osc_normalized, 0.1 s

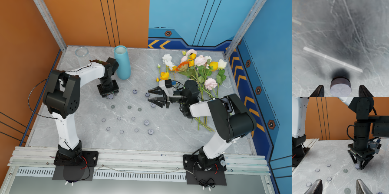R 263 -35 174, 0 100 -1, 100 0 -2, 45. L 345 188 24, 1 0 -100, 43 -90 0, 45. Camera -139 -12 837, 51 0 -86, 3 -100 2

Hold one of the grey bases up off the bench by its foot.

[0.000, 0.000, 0.000, 0.000, 0.000, 0.000, 0.06, 0.002, 0.002, 0.004, 0.000, 0.000, 0.000, 0.03]
